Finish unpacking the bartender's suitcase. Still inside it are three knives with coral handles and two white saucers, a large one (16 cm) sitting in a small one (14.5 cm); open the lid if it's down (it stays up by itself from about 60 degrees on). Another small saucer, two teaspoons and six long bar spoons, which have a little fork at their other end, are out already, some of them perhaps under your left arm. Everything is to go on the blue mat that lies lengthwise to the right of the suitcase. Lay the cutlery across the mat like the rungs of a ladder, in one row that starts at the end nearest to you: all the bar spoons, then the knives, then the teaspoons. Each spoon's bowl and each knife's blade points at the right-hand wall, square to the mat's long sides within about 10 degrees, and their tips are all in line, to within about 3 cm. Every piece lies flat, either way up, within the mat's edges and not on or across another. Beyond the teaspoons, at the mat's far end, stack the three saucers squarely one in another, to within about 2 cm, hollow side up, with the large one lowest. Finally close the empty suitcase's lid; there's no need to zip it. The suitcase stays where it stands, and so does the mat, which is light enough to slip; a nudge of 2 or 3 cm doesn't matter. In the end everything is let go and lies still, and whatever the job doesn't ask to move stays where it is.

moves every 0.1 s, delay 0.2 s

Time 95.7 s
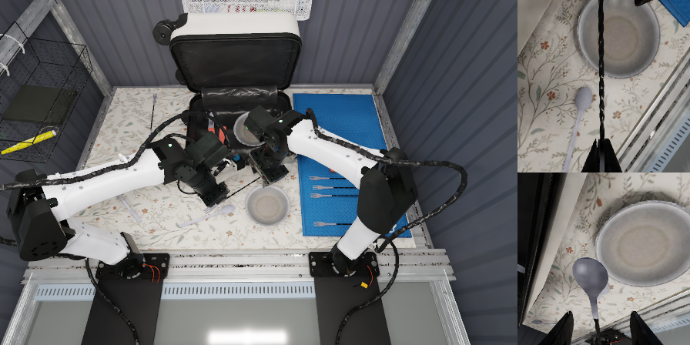C559 R504678351476597502558516420050 L479675334532595503555485418005

R493503497501498502484
R493502497500497502484
R493500498501498502491
R493499499501498502500
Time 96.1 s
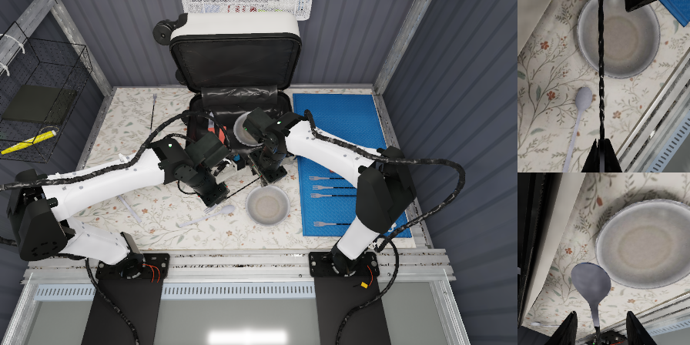C559 R503679351476597502558516420039 L479675334532595503555485418005

R493499499501498502500
R494499498501498502500
R495499498500498502488
R496500499500499502488
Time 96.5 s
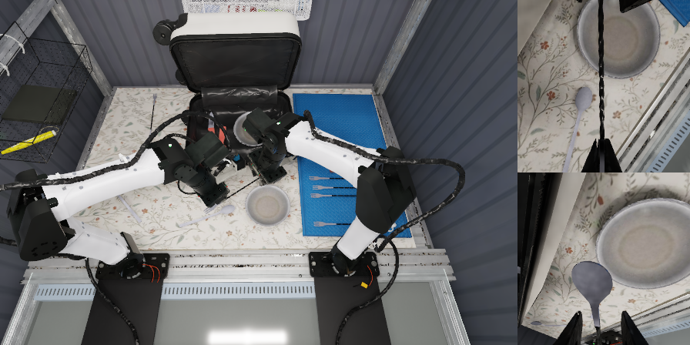C559 R503679351476597502559516421034 L479675334532595503555485418005

R498500499500499501493
hold
hold
hold
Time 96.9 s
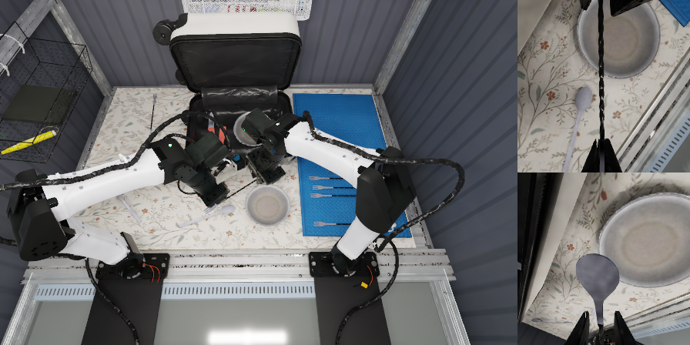C559 R502679351475597502559517421023 L479675334532595503555485418005

R501500500500500500492
R500500500500500500492
R500500500500500500495
hold
hold
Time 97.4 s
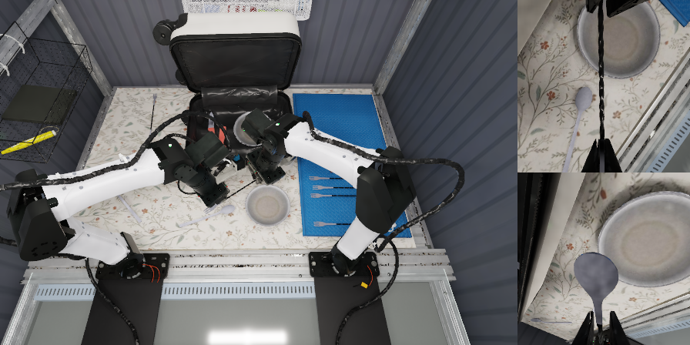C559 R502679350474597502559517421015 L479675334532595503555485418005

hold
R500499500500500500495
R500499500500500500495
hold
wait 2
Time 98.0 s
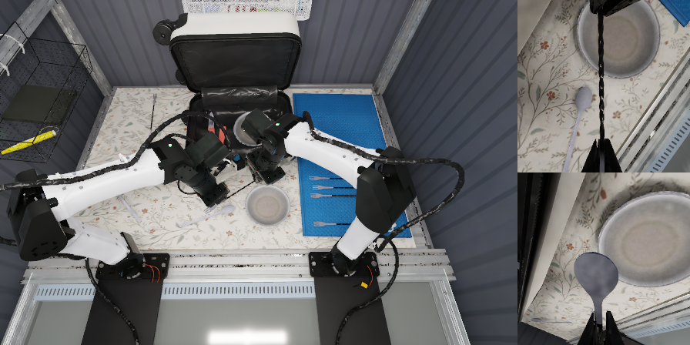C559 R502679350474597502559517421009 L479675334532595503555485418005

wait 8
R500499500500500500492
R500500500500500500492
hold
hold
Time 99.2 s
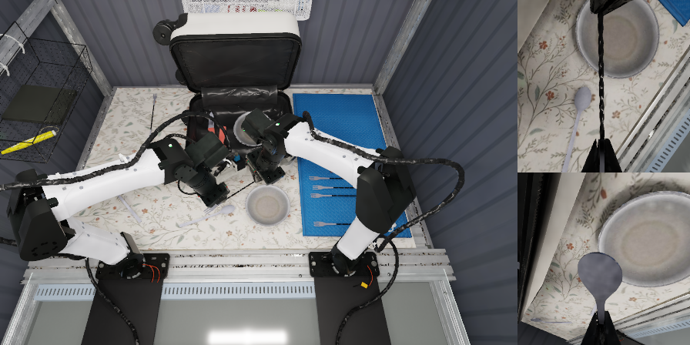C559 R502679350474597502559517421005 L479675333532595503554484418005

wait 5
L499500500500500500517
L499500500500500500517
L499500500500500500514
hold
hold
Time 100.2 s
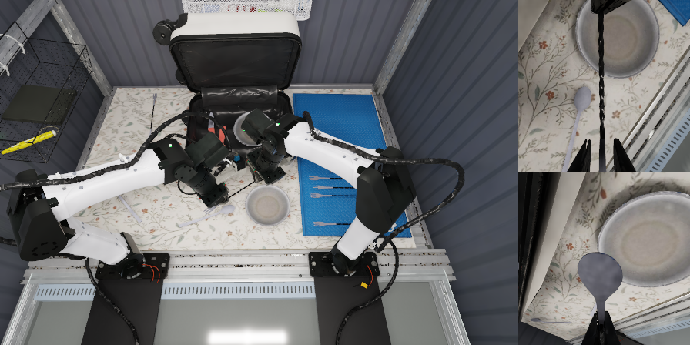C559 R502679350474597502559517421005 L479675333532595503554484418021

hold
L496496498
L492492496
L485484492
L480477489
R511501499499502500496 L473479491501495500500
R521502498498504499496 L470485493501490502500
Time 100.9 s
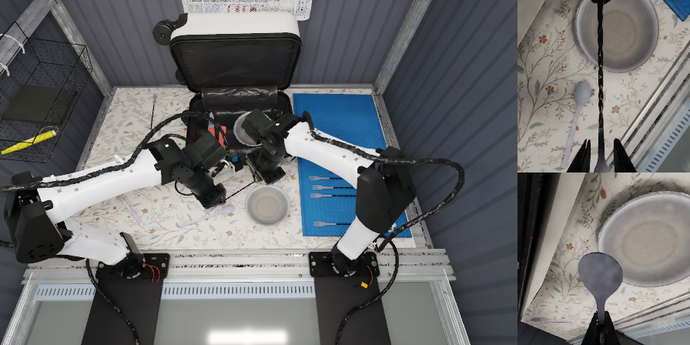C559 R502679350474597502559517421005 L476673332531595502555484418021

R535505496497506499496 L467494497501483504500
R545505495496508499496 L464501500501478505500
R549505494496507499496 L463505504501475506500
R547505493496506499496 L465505506502474505500
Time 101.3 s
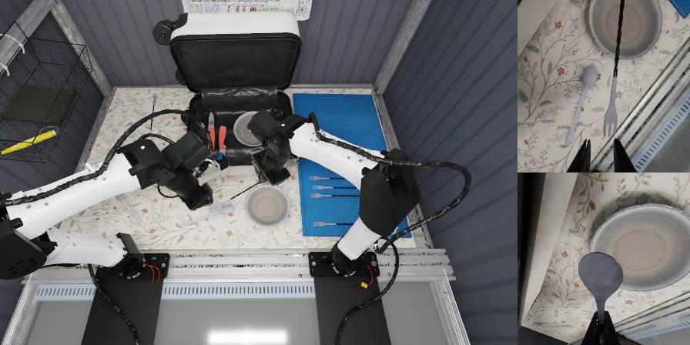C559 R508681350476597501556515418005 L468669329530595507562486423021

R536505492496504500496 L473504506502479504500
R536506490496504500496 L474505506503480504500
R539507490496504500496 L473506508503479504500
R538507490496504500496 L474506507503480504500
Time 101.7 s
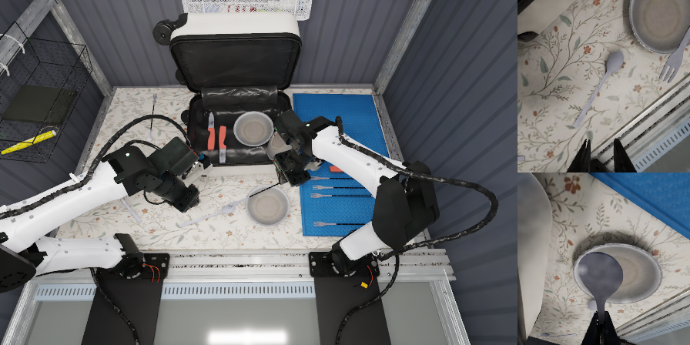C559 R521682350477597501547512413005 L458671330523596513577490437021

R539507489496504499496 L473507508503479504506
R539508488496503500496 L473507508503479504506
R537508488496503500496 L474507507503480504500
R539508487496504500496 L473507507504479504500
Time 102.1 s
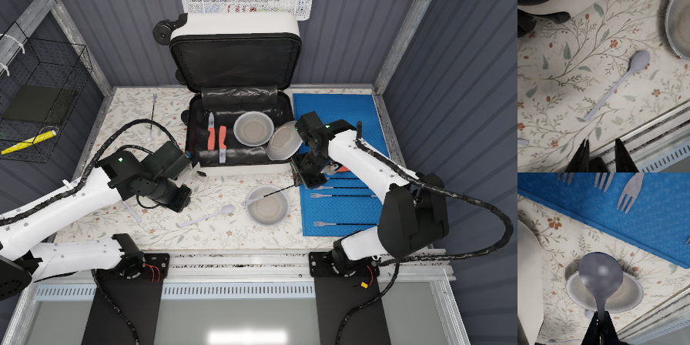C559 R534683348477597500540509409005 L451674331516597519588494452025

R539508486496503500496 L472508507504479504500
R536508486496503500496 L474507507504480504500
R537509485496503500496 L473507507504479505500
R538510484496503500496 L473507506505479505500
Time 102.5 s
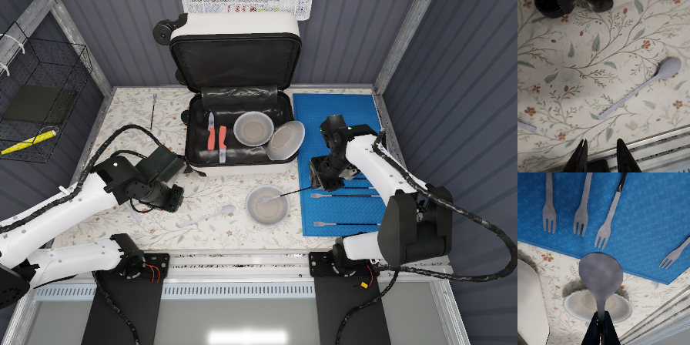C559 R547685347478597501531508405005 L443677332509597523595499470026

R535509485496503500496 L474507505504480505500
R535510484496502500496 L472507505505479505500
R536510484496502499496 L471507505505478505500
R535510483496503499496 L473507505505480505500
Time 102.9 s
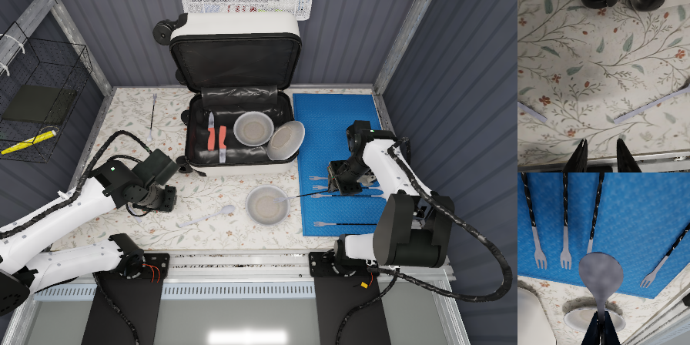C559 R559687345478598500523505403005 L436680333500597526599503488026

R536511482496503499496 L473507504505480505500
R537513482496503499496 L472507504506479505500
R533513483495502499496 L474506504506480505500
R533515482495502500496 L473506504507479505500
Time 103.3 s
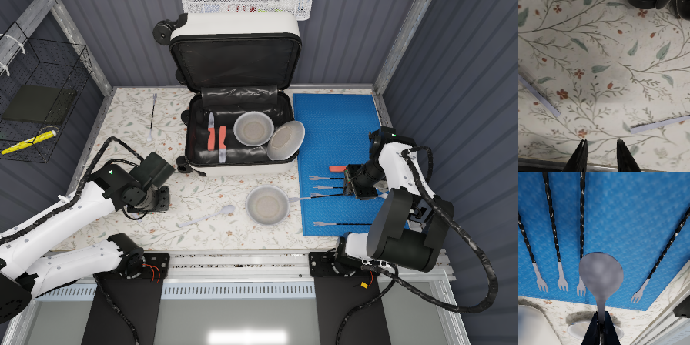C559 R571689343479598502514505401005 L428683333491596527599508507026

R535517483496502500496 L471507504507477506500
R529515485497501500496 L475506504506481505500
R527517487497501499496 L473506503507479506500
R525518488498501499496 L472506502508477506500
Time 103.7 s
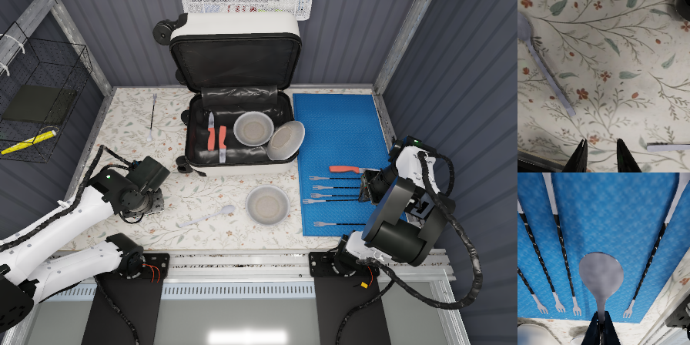C559 R583692339479598501506502400005 L421686332482594528596511526026

R519515489 L476505502507481506500
R516518489498500500496 L476505501507480506500
R511518492498499500496 L477505501507481506500
R507518492 L478505500506483506500
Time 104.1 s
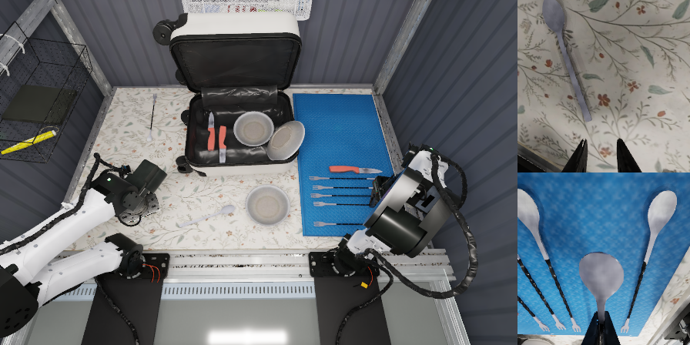C559 R591695337480598502501502400005 L414689332473592527589513544026

R504518493 L480505500506484505500
R502517494 L482504501506486505500
R500516494 L483504500505487505500
R500514494 L486503500504489505500
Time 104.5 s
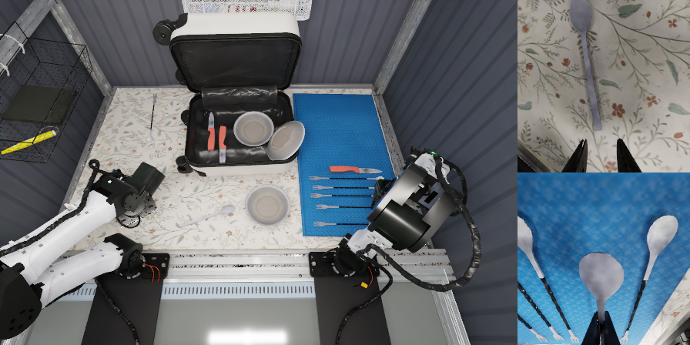C559 R593699337481598501502502400004 L409692331466590526581514558026

R500513494 L489504501503493504500
R499513493 L490505502502495504500
R499514493 L491506502501496504500
R499514493 L492506503501497504500
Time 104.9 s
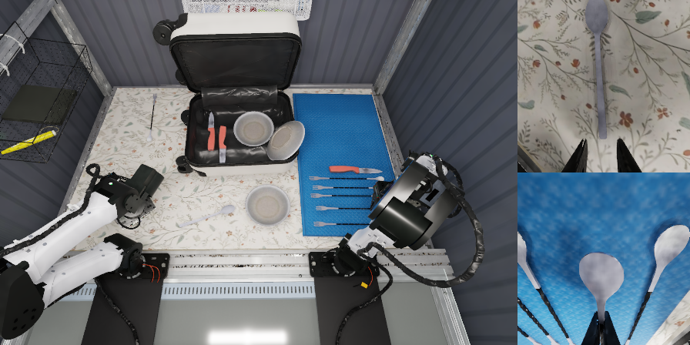C559 R594702337481598502502502400004 L407694331463589525575513564026

R499511493 L493504503501498503500
R499508493 L493501502501499503500
R498506492 L494499502501499503500
R498506492 L494498501501500503500
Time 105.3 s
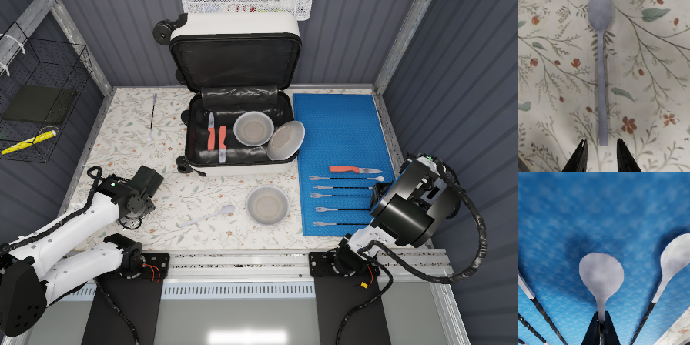C559 R594704337481598502502502400004 L406696331462589525574513566026

R498506492497500501497 L494498500501500504500
R498506492497500501497 L494498500500500504500
R498505493 L495498500500500503500
R499503495 L497499500
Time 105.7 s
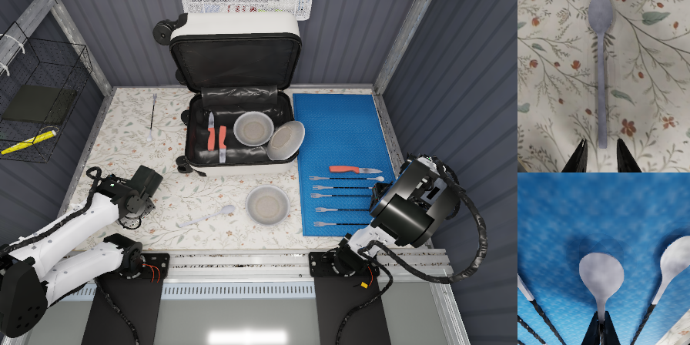C559 R594704337481598501502502400004 L406696331462589526573512567026

R499501498 L498499499
L499500499
hold
hold
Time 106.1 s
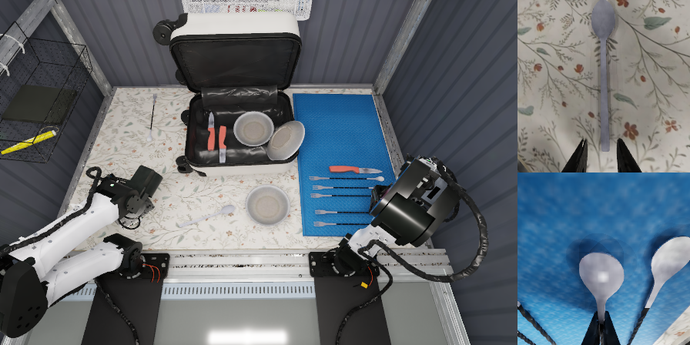C559 R593705335481598500502500400004 L405696332460588526573514567026

hold
R499500499500500501517 L499511501499499500500
R499500499500500501517 L498522502499498500500
R499494499500500501514 L496526504
R499488499 L498523507
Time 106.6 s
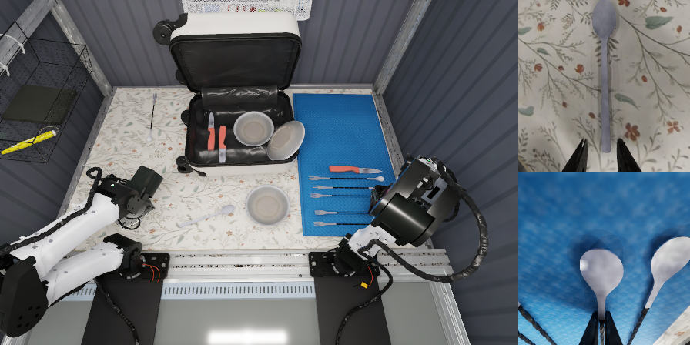C559 R593705335481598500502500400013 L404697331459588525573515567026

R500481500 L500514512505500498500
R501473501 L502509512505500498500
R499470508506499500500 L503508506502500498500
R494472512511497501500 L504505505502500497500
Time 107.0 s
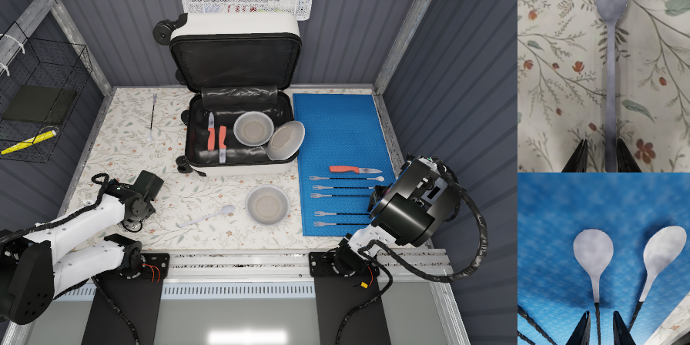C559 R593704334479598498502498400021 L402704331457587523571517568026

R486476517516495504500 L504505502501500497500
R482478523519493505500 L504504501500501497500
R478480528523492507500 L504504500499501497500
R474482530525490507500 L504505499499500497500
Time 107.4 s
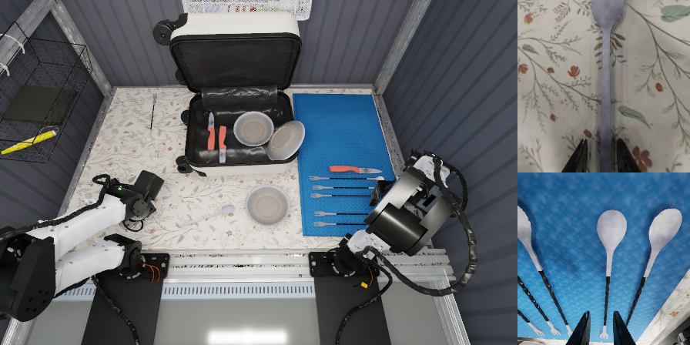C559 R592697337479598506505507400021 L402704333456586525571516569026

R472484533527489508506 L504504499499500497473
R471485536528489508506 L504504499499500497473
R473484539530489508506 L503503498499500497490
R473482540531489508500 L502503498499500498492
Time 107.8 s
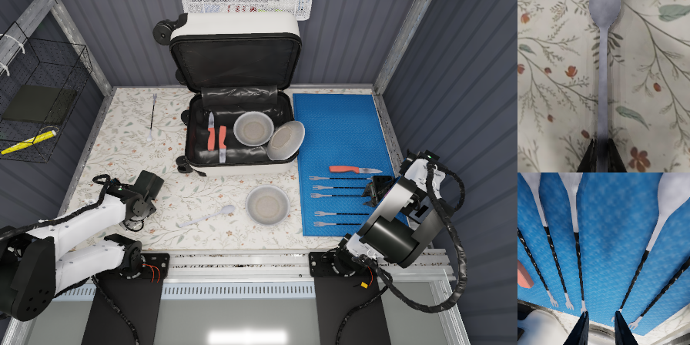C559 R584694343471593522511526404025 L403705333457587526571515568010

R473480541532489508500 L502503498499500498492
R473478542533488508500 L503503498499500498492
R473477542533488508500 L503496498
R474475541534488508500 L502489498
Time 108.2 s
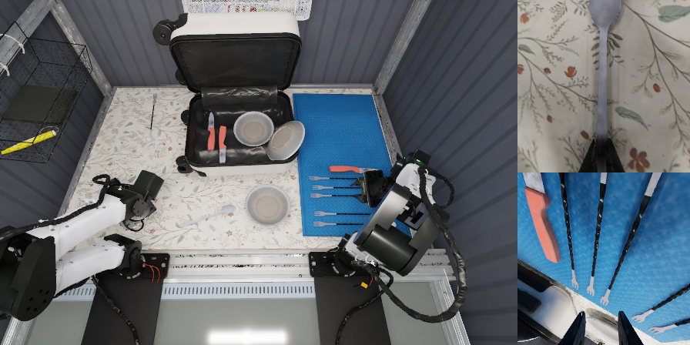C559 R576692351461583539517548414029 L402705333457587526571515569008

R475473540534487508500 L502476498
R476470540535487508500 L502464499
R476468539535487508500 L500467501
R476468537534487509500 L497475503
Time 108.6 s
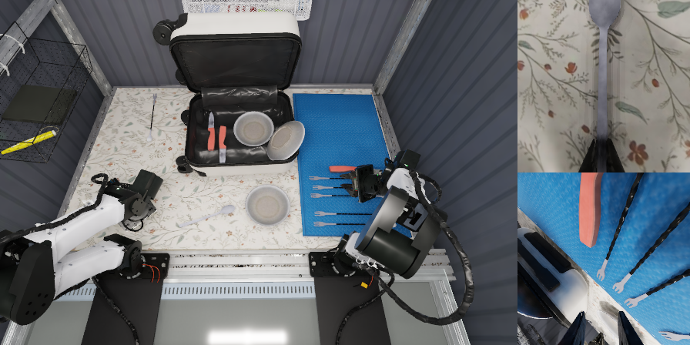C559 R568690359450569552521568430029 L403703332460588524572514568008

R476468535533486509500 L495486501501500504492
R477466533533485509500 L495488503502499504492
R478464531534484508500 L496488506503499503492
R478462528534484508500 L496488508504499503492
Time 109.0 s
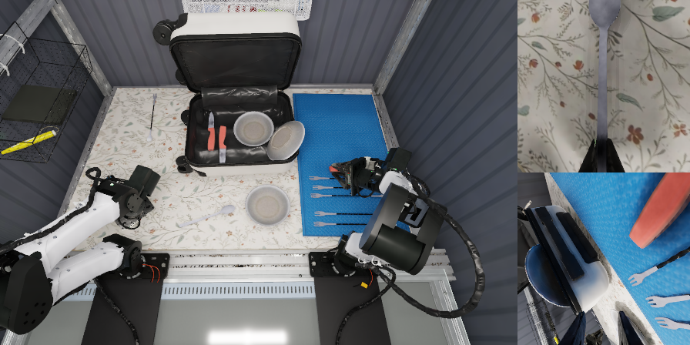C559 R562686367439551561521584451029 L404699331462590522572514567008

R478462525533483507500 L496488508504500503492
R478461523533482507500 L496490507504500503492
R479461520532482505500 L496493504503500503492
R480462516530482504500 L496496502501500503492
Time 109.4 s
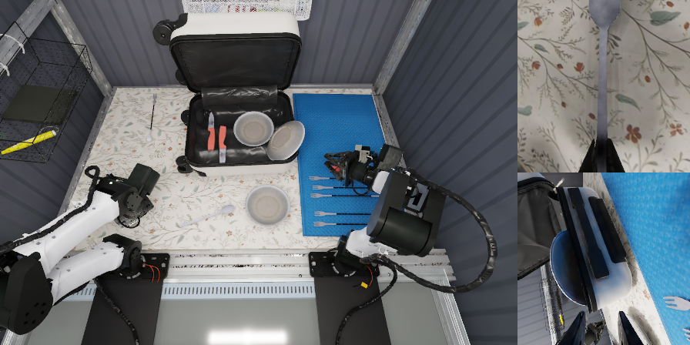C559 R556682375429532562518595473029 L404697332461589523572514568008

R485466510525486502500 L498498501
R486469508522487501500
R487471507520489501500
R486475506518489501500
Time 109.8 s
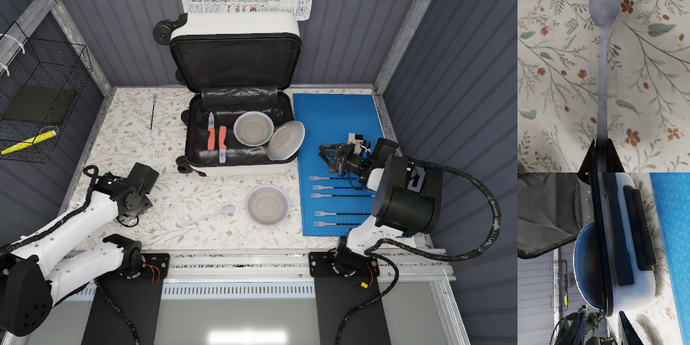C559 R551677379420517558515599493029 L403695333459588525572514568008

R489477505516491500500
R490479504514493499500
R489480505512494499500
R488483505510495499500
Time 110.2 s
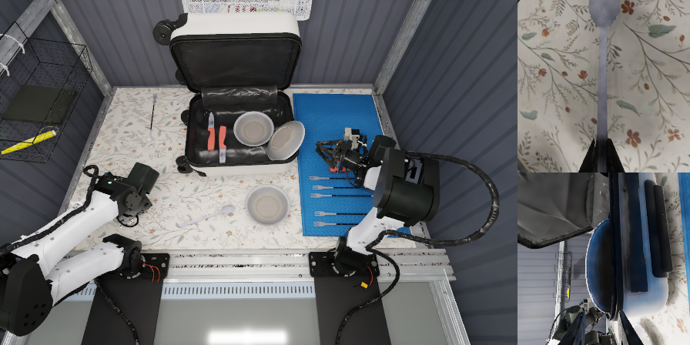C559 R549675381417510555514599502029 L403695333458588524572515568008

R488485506509496499500
R493486506508497499500
R496486506508498498500
R499487506508499498500
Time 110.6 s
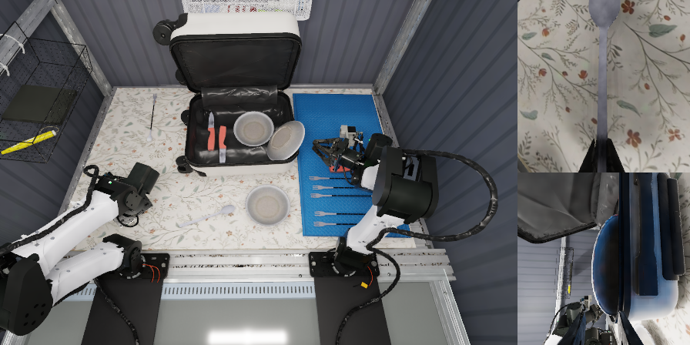C559 R545674381415509552513599505029 L403695332458588524572515568008

R499487506508499498500
R499487506508499498500
R499487506508499498500
R499488505507499498500
R499491503506500499500
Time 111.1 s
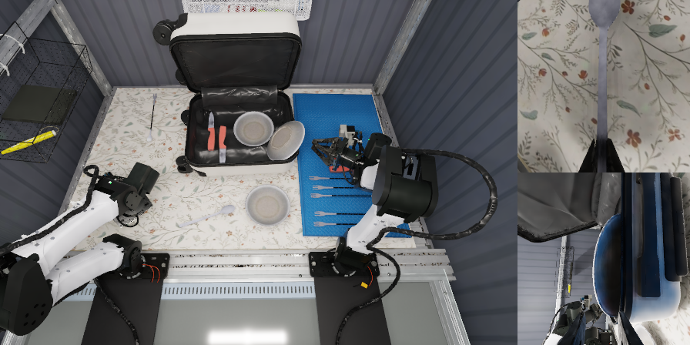C559 R545673382415508551513599506029 L403695332458588524572515568008

R499495501503500499500
R499497500
hold
hold
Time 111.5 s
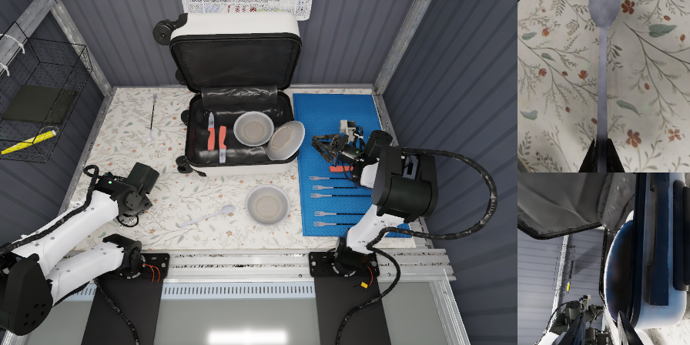C559 R545670383414506551514598512029 L403695332458588524572515568008

hold
R498499501
R496499502
R493499504
R492499505
R492499507
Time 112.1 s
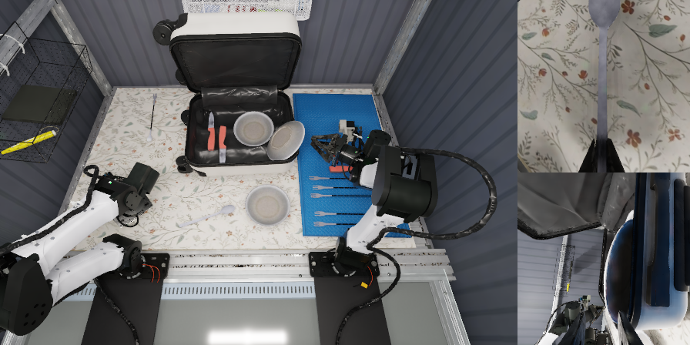C559 R544671383414507551515598511029 L403695332458588524572515568008

R493500508
R493501509
R493503509
R494504509
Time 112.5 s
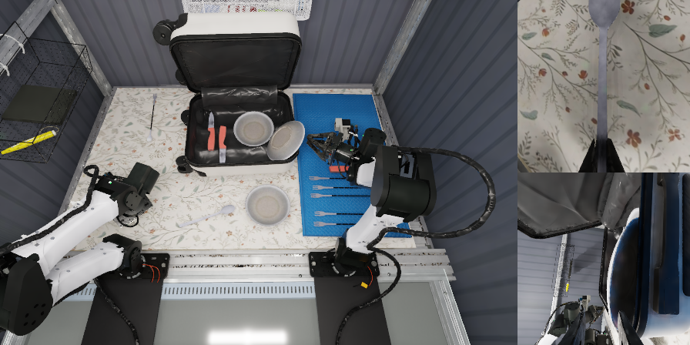C559 R541670384414507551515598512029 L403695332458588524572515568008

R494503509
R495503509
R495503508
R496504507
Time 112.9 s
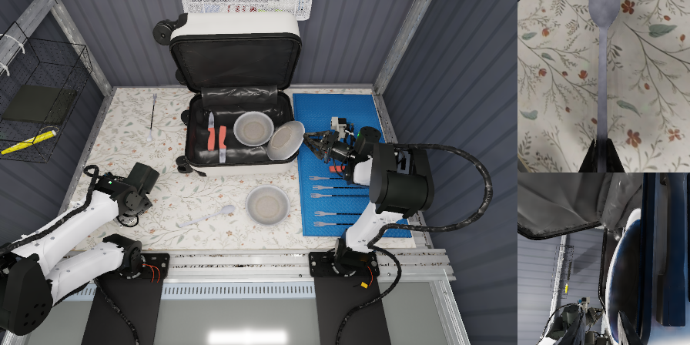C559 R538671386414507551515598512029 L403695332458588524572515568008

R497503506
R499502505
R500502504
R501502504
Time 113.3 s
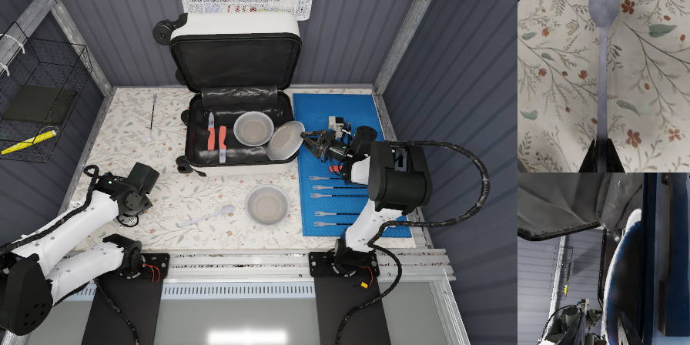C559 R536671387414507551515598511029 L403695332458588524572515568008

R500502503
R500502503500500501483
R500501502500500501483
R500500501501500501490
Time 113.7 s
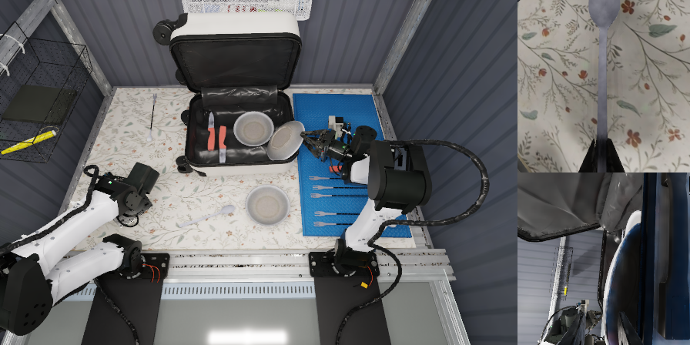C559 R536671388414507551515598511026 L403695332458588524572515568008

hold
hold
hold
R500501499500500500488
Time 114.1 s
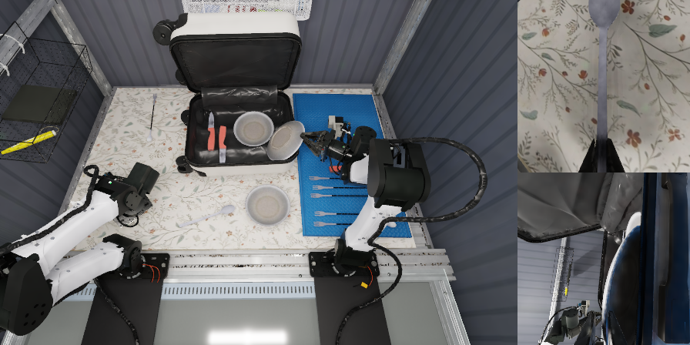C559 R536671388414506551514598512012 L403695332458588524572515568008

R500501499500500500488
hold
hold
hold
